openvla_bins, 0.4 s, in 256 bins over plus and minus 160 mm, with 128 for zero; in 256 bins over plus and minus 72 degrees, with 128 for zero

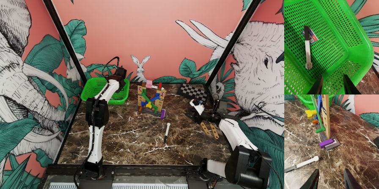R 299 116 816, -65 -8 75, 65 -58 50, 42. L -192 -54 997, -26 11 96, 58 -78 24, 35. Camera 879, 1 -64 -77

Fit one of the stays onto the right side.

127 128 128 128 127 128 116 115 132 133 120 120 130 94
